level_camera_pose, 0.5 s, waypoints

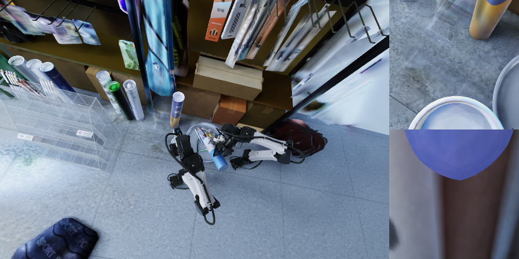R 284 977 261, -53 65 -54, 77 64 2, 63. L 28 888 303, -25 74 62, 93 0 38, 66. Camera 1193, 13 91 40, 99 -14 0
R571744315447565446577564502063 L507722326475574562593500538066

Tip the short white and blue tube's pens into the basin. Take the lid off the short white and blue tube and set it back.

R553746327435573477566568532045 L507720326475576560592500539061
